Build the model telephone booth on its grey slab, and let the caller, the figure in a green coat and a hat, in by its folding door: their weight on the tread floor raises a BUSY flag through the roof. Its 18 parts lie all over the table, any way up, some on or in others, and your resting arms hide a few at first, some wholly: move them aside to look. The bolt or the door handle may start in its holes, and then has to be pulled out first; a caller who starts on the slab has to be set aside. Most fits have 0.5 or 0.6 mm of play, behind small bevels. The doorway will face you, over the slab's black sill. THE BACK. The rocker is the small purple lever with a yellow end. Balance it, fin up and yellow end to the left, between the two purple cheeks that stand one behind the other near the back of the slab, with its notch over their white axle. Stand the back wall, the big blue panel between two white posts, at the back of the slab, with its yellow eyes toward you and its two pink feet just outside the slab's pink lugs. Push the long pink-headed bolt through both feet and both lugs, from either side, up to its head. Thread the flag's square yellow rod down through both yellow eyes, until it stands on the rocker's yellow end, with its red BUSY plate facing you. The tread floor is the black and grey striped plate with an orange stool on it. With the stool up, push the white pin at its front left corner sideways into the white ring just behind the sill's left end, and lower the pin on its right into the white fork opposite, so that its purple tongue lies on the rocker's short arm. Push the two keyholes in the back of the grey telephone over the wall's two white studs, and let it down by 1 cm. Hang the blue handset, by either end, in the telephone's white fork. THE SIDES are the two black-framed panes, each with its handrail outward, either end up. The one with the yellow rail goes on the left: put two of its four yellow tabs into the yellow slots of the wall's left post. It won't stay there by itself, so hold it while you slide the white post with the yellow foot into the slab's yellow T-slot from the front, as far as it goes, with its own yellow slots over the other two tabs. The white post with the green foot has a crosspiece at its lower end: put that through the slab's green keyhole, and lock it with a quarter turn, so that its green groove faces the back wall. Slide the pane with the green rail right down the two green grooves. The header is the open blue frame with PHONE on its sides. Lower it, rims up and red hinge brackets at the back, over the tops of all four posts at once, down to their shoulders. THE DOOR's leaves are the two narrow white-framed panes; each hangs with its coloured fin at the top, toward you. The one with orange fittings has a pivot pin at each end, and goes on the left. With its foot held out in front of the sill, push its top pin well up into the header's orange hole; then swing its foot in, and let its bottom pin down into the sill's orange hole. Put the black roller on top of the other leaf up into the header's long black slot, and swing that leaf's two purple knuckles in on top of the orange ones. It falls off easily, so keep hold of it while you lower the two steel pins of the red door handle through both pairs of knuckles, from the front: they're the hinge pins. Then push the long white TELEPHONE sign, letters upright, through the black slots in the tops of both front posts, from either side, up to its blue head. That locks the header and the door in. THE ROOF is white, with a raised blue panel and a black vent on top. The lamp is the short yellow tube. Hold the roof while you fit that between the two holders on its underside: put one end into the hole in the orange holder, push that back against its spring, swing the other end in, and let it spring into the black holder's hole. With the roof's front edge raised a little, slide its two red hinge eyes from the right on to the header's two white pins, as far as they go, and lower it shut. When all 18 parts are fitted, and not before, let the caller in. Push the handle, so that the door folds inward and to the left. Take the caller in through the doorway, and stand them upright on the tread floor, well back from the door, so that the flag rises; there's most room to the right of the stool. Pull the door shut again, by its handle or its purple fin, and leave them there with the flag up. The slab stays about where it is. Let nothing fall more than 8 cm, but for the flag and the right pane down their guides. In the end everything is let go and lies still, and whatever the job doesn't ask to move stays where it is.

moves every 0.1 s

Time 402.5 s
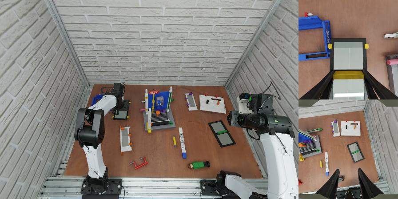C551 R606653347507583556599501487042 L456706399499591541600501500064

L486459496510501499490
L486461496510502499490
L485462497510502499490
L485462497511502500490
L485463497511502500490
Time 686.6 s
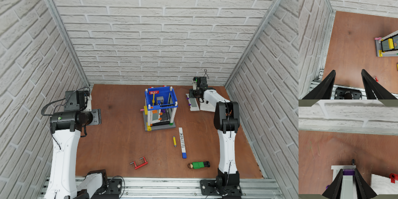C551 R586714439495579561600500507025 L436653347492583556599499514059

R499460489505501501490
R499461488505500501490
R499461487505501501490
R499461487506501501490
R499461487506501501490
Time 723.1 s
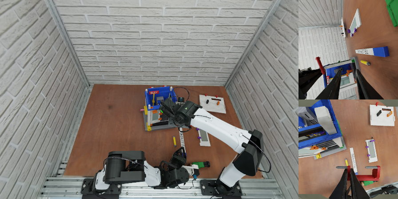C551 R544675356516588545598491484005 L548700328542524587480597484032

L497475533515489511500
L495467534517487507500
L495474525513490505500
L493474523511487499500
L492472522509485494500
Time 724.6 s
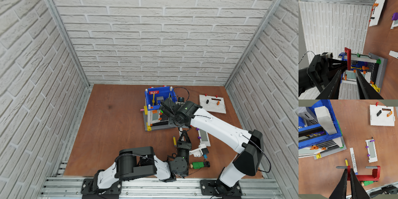C551 R544675356516588545598491484005 L550676340518491598511599507032

L511500504
L509501507
L506501509500500502500
L505500512
L504501513
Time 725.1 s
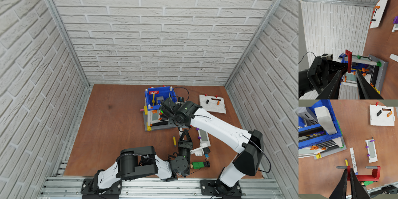C551 R544675356516588545598491484005 L551675341519491598513599507032

L505501513500499503500
L505501512
L505501509
L505503507
L505503505
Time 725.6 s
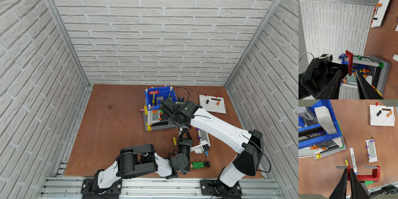C551 R544675356516588545598491484005 L551675344518490598513599507032

L505503504
L505503504
L505503504
L504503504
L502504503
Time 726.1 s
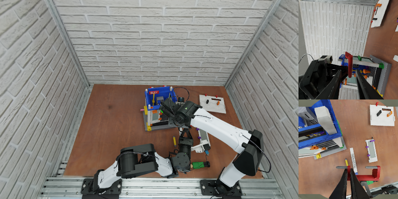C551 R544675356516588545598491484005 L552675345518491598511599507032

L501503501
hold
hold
hold
hold
L501499507499499499500
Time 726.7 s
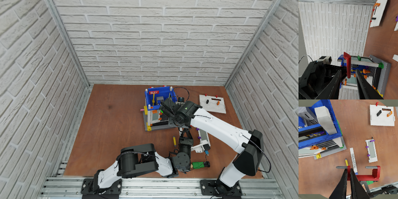C551 R544675356516588545598491484005 L552676345518491598510599507032

L502498513
L502498516
L502500515
L502501511
L503501509
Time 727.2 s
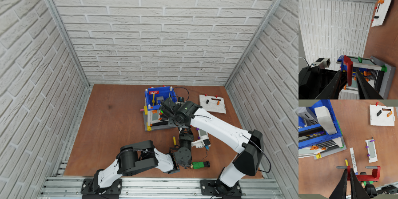C551 R544675356516588545598491484005 L553675351516492598511599507032

L502501506
L502501507
L502501507
L502500509
L501500507
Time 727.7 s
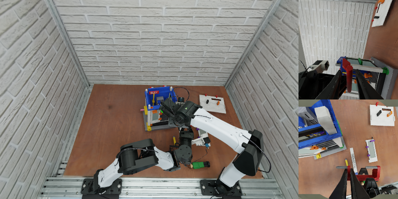C551 R544675356516588545598491484005 L554675354517492598511599506032

L501500504
hold
hold
hold
hold
hold
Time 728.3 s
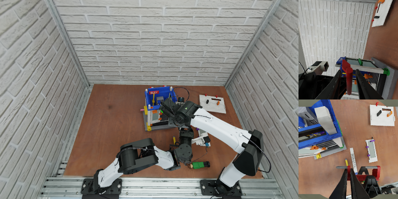C551 R544675356516588545598491484005 L554675354517492598511599506032

L499500500499500500469
L499500500499500500469
L499500500500500500488
L499499500500500500491
L499499500500500500491
L499499500500500500491
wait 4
R500500499500500500522
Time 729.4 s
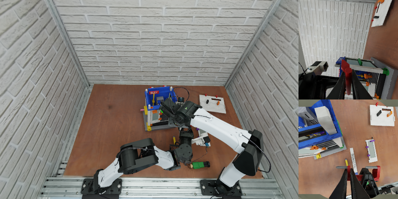C551 R544675356516588545598490484007 L554675354517492598510599506011

R500500499500500500522
R500500499500500500516
L499498500
R500500500 L499498499
L499498500
L499498500
L499498500
R499492496 L499498500
R498484491 L499498500
R496476488 L499497500
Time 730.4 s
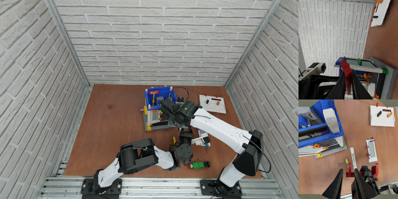C551 R543672355515588546599491485025 L554676354517493598510599505011

R497472486 L499497500
R501475486 L500497500
R504481487499502498500 L500497500
R506491491498503497500 L500497500
R507497495498503497500 L500498500
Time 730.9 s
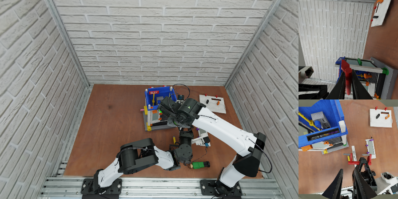C551 R541664350512588546599493486025 L554676354517493598510599506011

R506500498499503497500 L500498500
R504501499499502498500 L500498500
R503501500
R503501500
R502500501
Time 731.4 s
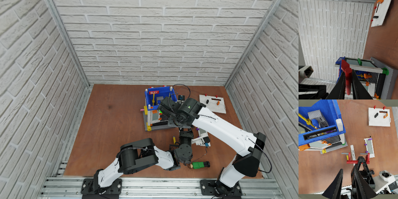C551 R542664350514588545599492485025 L554676354517493598510599506011

hold
hold
hold
hold
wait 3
R510497505496505502505
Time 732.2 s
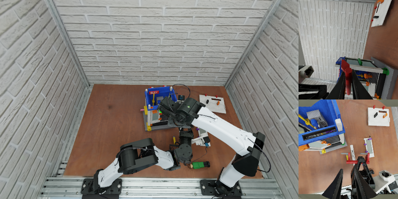C551 R542664350515588545598491484026 L554675354517493598510599506011

R519495509490509504505
R526492517488514508500
R529492520487516511500
R519497511489511510500
R517502512490511511500 L498497499496499501491
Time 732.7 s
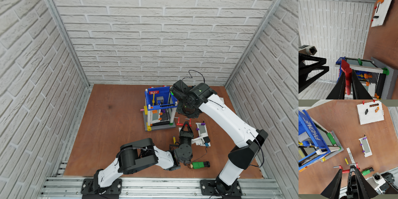C551 R553659360515593535593499464030 L554675354517493598510599506011

R516506516491513513500 L495495499492498502491
R517513522491517515500 L489484499490498500491
R518520525491520517500 L484478500490497498491
R514527522491520517500 L481477505491497496491
R511531521491520518500 L479481510491497496491
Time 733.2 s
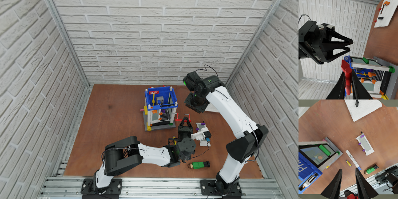C551 R564664369509597523581507441030 L549662355517499599516599498011

R511536519491520518500 L480487514492497497491
R512538517490520518500 L484490514493498498491
R513538515491520518500 L487493513493499498491
R514536515492520518500 L488495512492500497491
R515536513492520518500 L482493514491499496491
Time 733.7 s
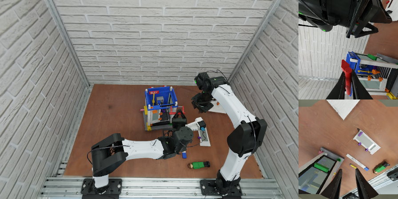C551 R573675375499599512561510421030 L542656360513505599521597492011

R515535512492520518500 L476489516490498495491
R516534510492520518500 L474488515490498494491
R516534508493520518500 L475490512490498494491
R516532506493520518500 L471495509489497495491
R516531504494520517500 L467498508487497495491
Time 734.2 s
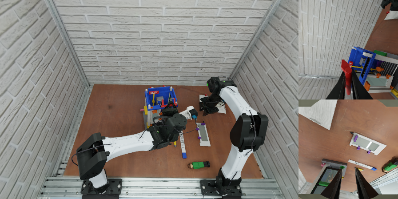C551 R585689379484599504531509406030 L529647367510515598531593483011

R508522504496514514500 L475503505489497497491
R506520501496512513500 L472500503489497495491
R506518501497511512500 L470499502488497494491
R506518498496510511500 L471499502489496494491
R509519499496511511500 L466496503489495492491
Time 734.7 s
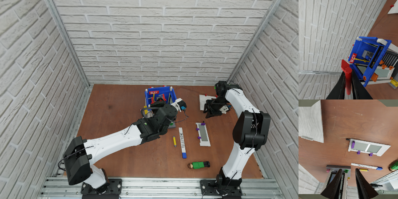C551 R592695379475597503514507401030 L516643369507525597541588474011

R508518501497510510500 L464498502488495491491
R504515500498508509500 L472504501489496494491
R502517500499506508500 L469507502488495493491
R500520500500505507500 L468510502487495492491
R501524501500505507500 L461512503485494492491
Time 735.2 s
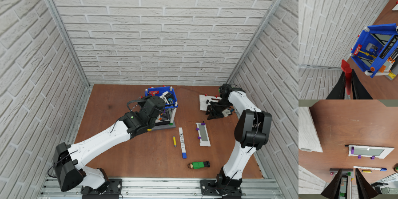C551 R596701380471596504504506400030 L502642371503536593552579468011

R498525498498504506500 L458509501485492490491
R494524495497502506500 L459508497486491490491
R490522491496500505500 L460509495486491489491
R490515492497500505500 L459512492485490489491
R492510495498500505500 L458513489485490489491
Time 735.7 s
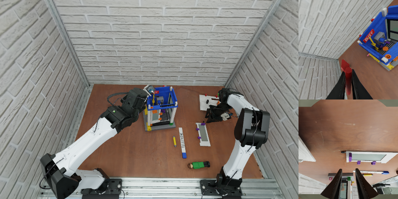C551 R597708378470595502501503400030 L483642371497548588567566466011

R493506497499500505500 L463512488486490490491
R493505497499500505500 L464512484486490489491
R492505496499500505500 L465512482486489488491
R492505496499500505500 L470513483487490490491
R493504496499500504500 L470513480487489489491
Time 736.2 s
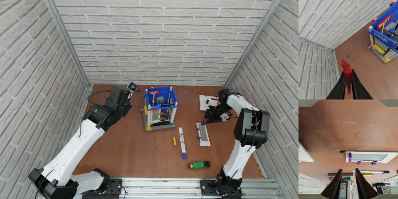C551 R596708378468595502501502400030 L467643366493559580581551469011

R496502498 L470514478487488488491
R498501499 L475513481488490490491
L475513478488488488491
L475513475487487486491
L481513480489490489491
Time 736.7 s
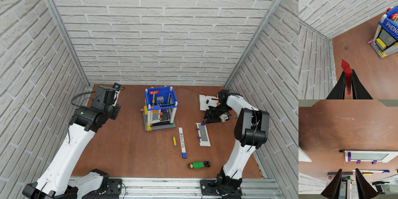C551 R595709377466594502501502400030 L455645359491569572592534479011

L482512477489489488491
L482513476488488487491
L478514475488485485491
L478513474489484485491
L483513479490487486491
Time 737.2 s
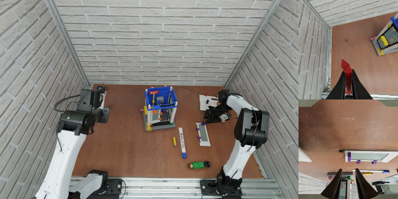C551 R595709377466594502501502400030 L446646351491575565598519493011

L486513484491489487491
L488514491492491488491
L490514494493492490491
L495512496494495493491
L497514497494496494491
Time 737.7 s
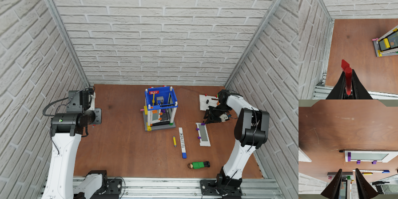C551 R595709377466594502501502400030 L439648347492578562600505507011

L496515498494496494491
L495516498493496495491
L495517498493496496491
L495517499493496496491
L494518499493496497491
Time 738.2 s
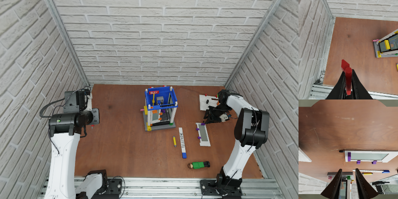C551 R595709377466594502501502400030 L437649347492579560599501512011

L493517499493496497491
L497515500494497497491
L499514500494498498491
L501514500494499498491
L501513500494500499491
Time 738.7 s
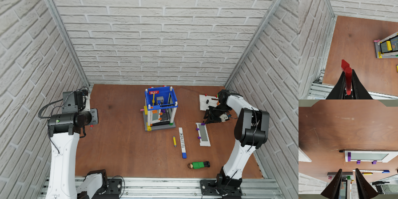C551 R595709377466594502501502400030 L435650346491580560599500515011

L501513500494500499491
L501513501494500499491
L500512501494500499491
L500510500495500499491
L500506499
L501502498
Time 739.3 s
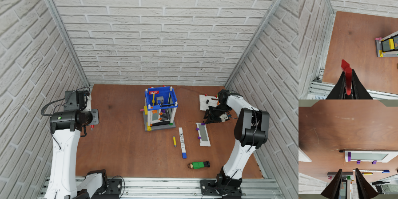C551 R595709377466594502501502400030 L435653347492583556599500515011

hold
hold
hold
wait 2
R498508500
R497515500499501500500
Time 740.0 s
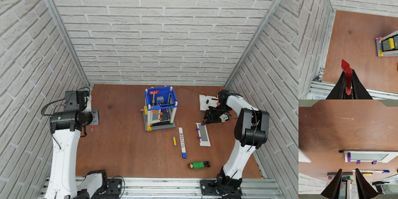C551 R595710377466594501501502400030 L435653346492583555599500515011

R496518501
R496518503
R496515504
R495513504
R496510505
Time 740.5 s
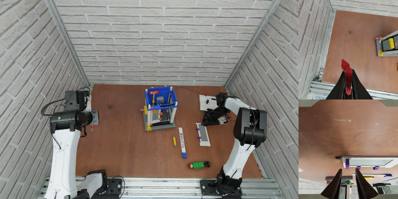C551 R594715376466594501500501400030 L435653346492583555599500515011

R496510504
R496511503
R495512502
R495510502
R496507503
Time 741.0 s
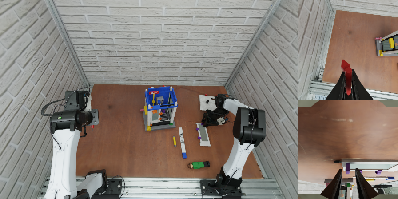C551 R594718377466594501500501400030 L435653346492583555599500515011

R497504503
R497504503
R497503502
R497503502
R498503501
